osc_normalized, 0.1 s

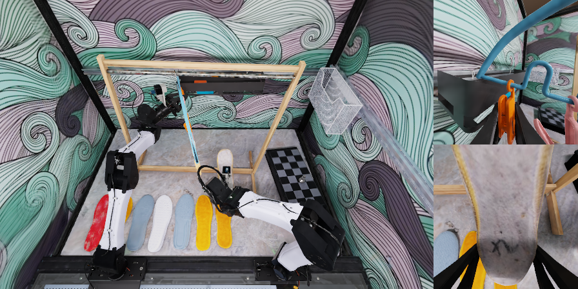R 277 -98 102, 66 0 -75, -1 -100 -1, 74. L 623 86 343, 48 -80 36, -87 -49 6, 21. Camera -129 -61 880, 65 0 -76, 0 -100 0

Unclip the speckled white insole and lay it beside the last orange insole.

[-0.083, -0.034, -0.031, -0.005, 0.079, 0.004, -0.53, 0.000, 0.000, 0.000, 0.000, 0.000, 0.000, 0.61]
